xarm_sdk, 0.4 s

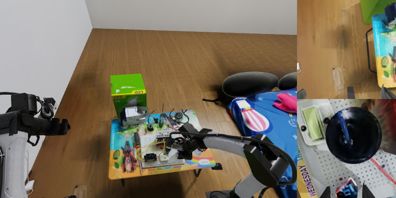R 242 -153 34, 8 34 -94, 97 -26 -1, 37. L 277 409 315, 48 -1 -88, -3 -100 0, 92. Camera -106 27 887, 67 -3 -74, -6 -100 -2
right.set_servo_cartesian([241.8, -153.0, 34.4, -179.4, -20.3, 74.9])
right.set_gripper_position(347)
left.set_servo_cartesian([277.1, 408.9, 315.4, -179.8, -28.9, -2.0])
left.set_gripper_position(850)

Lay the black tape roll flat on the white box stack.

right.set_servo_cartesian([263.6, -154.6, 91.7, -181.3, -24.2, 70.2])
right.set_gripper_position(343)
